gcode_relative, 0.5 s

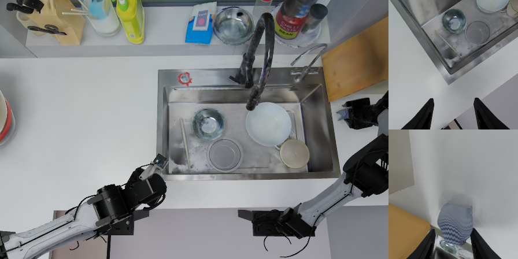R 399 -571 234, 35 10 -93, -91 -20 -36, 51. L 138 123 337, 38 -25 -89, -56 -83 0, 59. Camera 72 0 1239, 25 0 -97, 1 -100 0

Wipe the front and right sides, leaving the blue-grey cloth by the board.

T1 G91 G1 X-63.4 Y23.2 Z66.5 A-8.4 B6.6 C7.6 S53.0
T2 G91 G1 X0.0 Y0.0 Z0.0 A0.0 B0.0 C0.0 S60.3
